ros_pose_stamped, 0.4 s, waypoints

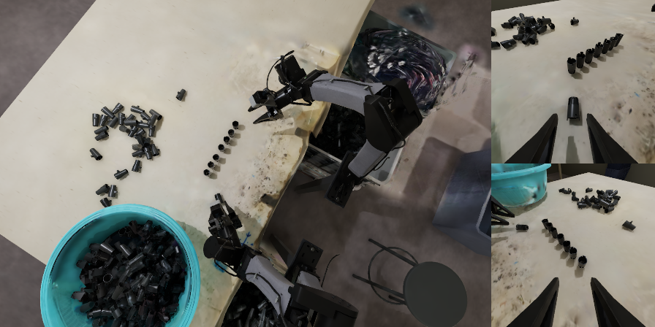R 413 -201 110, 54 67 -51, 78 -63 -1, 46. L 358 136 57, 67 -52 -54, -61 -79 0, 43. Camera 288 80 848, 9 -15 -98, -87 -50 0
right_pose: {position: {x: 0.4126, y: -0.2012, z: 0.1104}, orientation: {x: -0.787, y: -0.370, z: -0.443, w: 0.218}}
right_gripper: {position: 0.0464}
left_pose: {position: {x: 0.3585, y: 0.1359, z: 0.0569}, orientation: {x: 0.829, y: -0.285, z: 0.455, w: 0.155}}
left_gripper: {position: 0.0428}

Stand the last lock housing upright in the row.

right_pose: {position: {x: 0.4127, y: -0.2012, z: 0.1102}, orientation: {x: -0.787, y: -0.371, z: -0.442, w: 0.218}}
right_gripper: {position: 0.0465}
left_pose: {position: {x: 0.3799, y: 0.1260, z: 0.0381}, orientation: {x: 0.822, y: -0.287, z: 0.468, w: 0.151}}
left_gripper: {position: 0.0412}
